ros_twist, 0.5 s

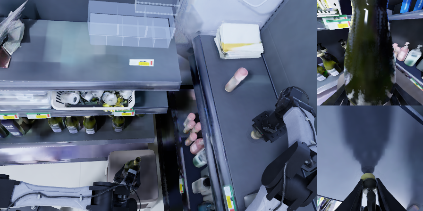R 456 -444 41, 9 -16 -98, -67 -74 5, 30. L 248 -19 -264, 98 -7 -19, -8 -99 -6, 66. Camera 4 0 828, 48 -4 -88, 25 -95 18

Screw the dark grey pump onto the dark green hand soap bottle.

right_twist: {linear: {x: -0.065, y: 0.100, z: 0.025}, angular: {x: 0.03, y: 0.10, z: 0.35}}
right_gripper: {position: 0.000}
left_twist: {linear: {x: 0.009, y: -0.032, z: 0.050}, angular: {x: 0.01, y: 0.01, z: -0.05}}
left_gripper: {position: 0.025}
